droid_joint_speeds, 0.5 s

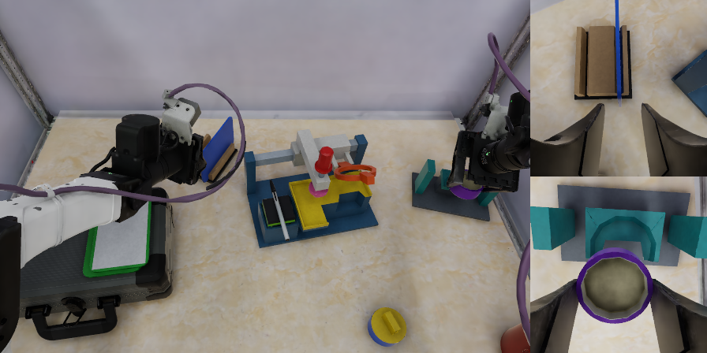R joints -16 112 90 -35 -3 -4, 458 -433 110, 52 -9 -85, -20 -98 -1, 62. L joints -16 109 69 14 9 5, 509 135 121, 80 -40 -45, -45 -89 0, 34. Camera 8 5 719, 61 -2 -79, -1 -100 2

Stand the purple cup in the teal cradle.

[0.00, 0.02, -0.04, 0.06, 0.00, 0.01, 0.77, 0.00, 0.00, 0.00, 0.00, 0.00, 0.00, 0.60]
